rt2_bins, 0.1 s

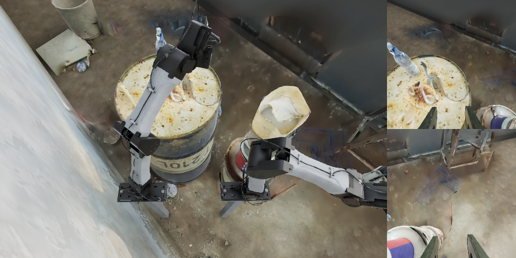R -5 -572 1062, 41 -62 -67, -87 -49 -8, 34. L 398 -27 1283, 79 -20 -58, -27 -96 -2, 34. Camera -195 -5 1842, 46 0 -89, -1 -100 -1

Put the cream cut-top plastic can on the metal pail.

0 128 128 128 128 128 128 159 128 128 128 128 128 128 159
